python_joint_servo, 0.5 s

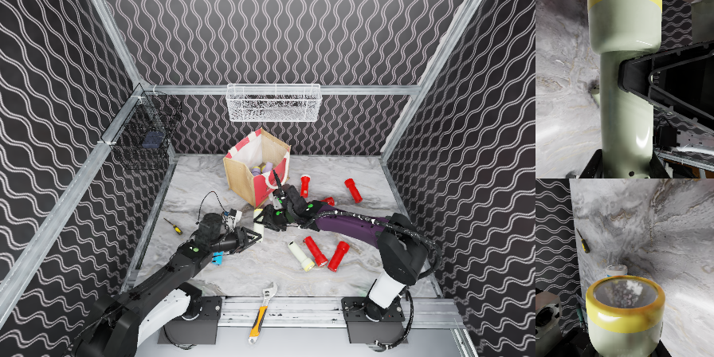R joints 48 99 66 -13 -22 62, 262 79 148, 15 74 -66, -1 -66 -75, 35. L joints -25 54 19 3 41 -59, 198 91 148, 30 -86 -41, -2 -44 90, 34. Camera -130 48 891, 63 0 -78, 1 -100 0
right.servo_j([0.841, 1.725, 1.160, -0.222, -0.381, 1.078])
right.gripper.move(0.035)
left.servo_j([-0.441, 0.943, 0.335, 0.047, 0.710, -1.022])
left.gripper.move(0.034)

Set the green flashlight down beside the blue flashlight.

right.servo_j([0.841, 1.720, 1.154, -0.220, -0.381, 1.080])
right.gripper.move(0.055)
left.servo_j([-0.441, 0.941, 0.335, 0.043, 0.691, -1.027])
left.gripper.move(0.000)
